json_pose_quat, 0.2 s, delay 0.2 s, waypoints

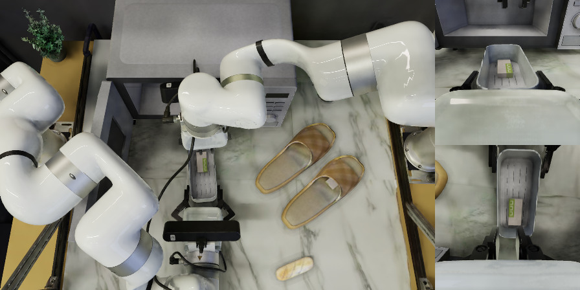R -34 81 133, 0 -1 -100, -11 99 -1, 21. L -118 90 37, 99 1 -17, 1 -100 0, 73. Camera -321 50 972, 33 0 -94, 0 -100 0
{"right": {"position": [-0.034, 0.081, 0.133], "rotation": [0.002, 0.054, -0.999, 0.004], "gripper": 0.021}, "left": {"position": [-0.118, 0.090, 0.037], "rotation": [0.003, -0.764, -0.002, -0.645], "gripper": 0.073}}

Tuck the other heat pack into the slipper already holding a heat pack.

{"right": {"position": [-0.032, 0.089, 0.133], "rotation": [0.002, 0.048, -0.999, 0.001], "gripper": 0.022}, "left": {"rotation": [0.001, -0.766, -0.005, -0.643], "gripper": 0.049}}
